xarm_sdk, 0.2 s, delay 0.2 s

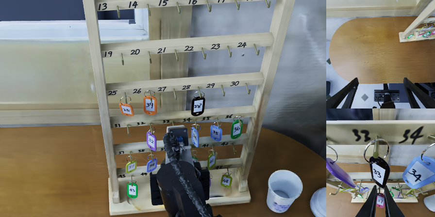R 475 -23 192, 92 10 -37, 11 -99 0, 17. L 272 278 321, 48 1 -88, 1 -100 -1, 93. Camera -4 4 949, 62 -1 -78, 0 -100 1
right.set_servo_cartesian([475.5, -23.2, 192.4, 179.3, -68.1, 6.7])
right.set_gripper_position(152)
left.set_servo_cartesian([272.1, 277.8, 321.3, -179.4, -28.7, 0.0])
left.set_gripper_position(850)

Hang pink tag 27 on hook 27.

right.set_servo_cartesian([472.6, -25.2, 196.9, 179.5, -68.2, 6.4])
right.set_gripper_position(117)
left.set_servo_cartesian([272.0, 277.7, 321.3, -179.5, -28.7, 0.0])
